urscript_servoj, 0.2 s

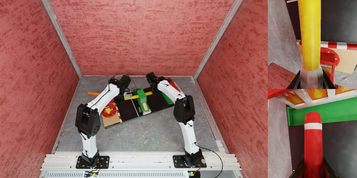R joints 25 133 120 -60 23 98, 497 -145 87, 40 -24 -88, -90 -27 -33, 28. L joints -27 109 100 -70 -18 49, 381 166 149, 29 19 -94, -91 -23 -33, 35. Camera -119 58 886, 63 -1 -78, -1 -100 1
servoj([0.4344, 2.3215, 2.0861, -1.0480, 0.3929, 1.7161]) # right
rq_move(179) # right
servoj([-0.4690, 1.9029, 1.7377, -1.2165, -0.3130, 0.8524]) # left
rq_move(160) # left

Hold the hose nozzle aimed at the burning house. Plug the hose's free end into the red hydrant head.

servoj([0.4301, 2.3386, 2.1096, -1.0732, 0.4010, 1.7241]) # right
rq_move(255) # right
servoj([-0.4832, 1.9243, 1.7439, -1.1953, -0.3035, 0.8532]) # left
rq_move(255) # left
